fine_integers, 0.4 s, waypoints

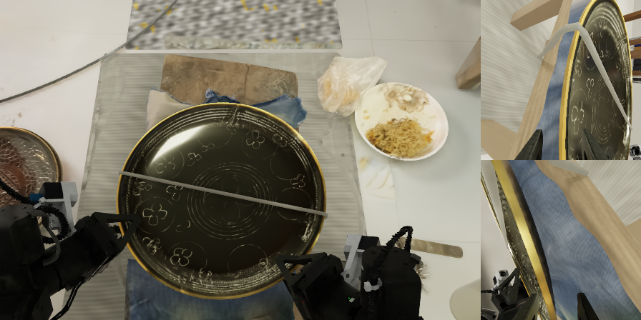R 225 -105 309, 56 58 -59, -50 -33 -80, 34. L 298 140 297, 64 -54 -55, 21 -57 80, 34. Camera 78 -36 942, 46 0 -89, -1 -100 0
22458,-10507,30861,-20032,9735,-3590,3449,29824,14017,29720,21420,6196,6616,3390

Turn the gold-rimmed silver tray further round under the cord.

20348,-6128,30913,-18019,12584,-5442,2101,33478,14911,30326,21147,3226,4297,2093
